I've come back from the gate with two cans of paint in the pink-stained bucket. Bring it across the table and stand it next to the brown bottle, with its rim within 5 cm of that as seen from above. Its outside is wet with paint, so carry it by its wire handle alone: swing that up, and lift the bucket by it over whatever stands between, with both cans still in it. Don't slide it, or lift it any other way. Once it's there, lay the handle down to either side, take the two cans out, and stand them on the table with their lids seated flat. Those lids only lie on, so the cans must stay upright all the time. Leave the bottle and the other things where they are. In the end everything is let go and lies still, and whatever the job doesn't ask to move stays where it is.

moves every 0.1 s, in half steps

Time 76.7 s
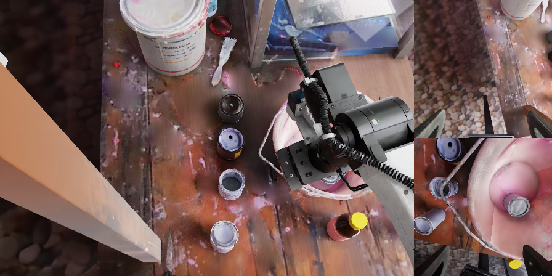C569 R545663301495599512594500534084 L420638309509589544599498484094

R555508510477504495500
R558510511479504494500
R568512523481508493500
R557512516486506494500
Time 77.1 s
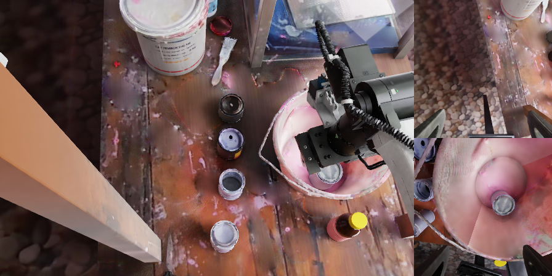C569 R554665306499600506596500528084 L420638309509589544599498484094

R549532510484502495500
R542550506480496496500
R542568512478496496500
R534558508480496498500
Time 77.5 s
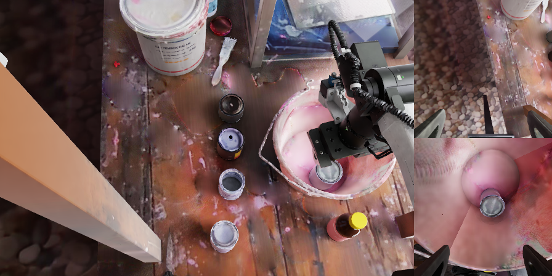C569 R561671309501600498596499527084 L420638309509589544599498484094

R524562503487496500500
R510564499492494500500
R504570499494494500500
R502560506
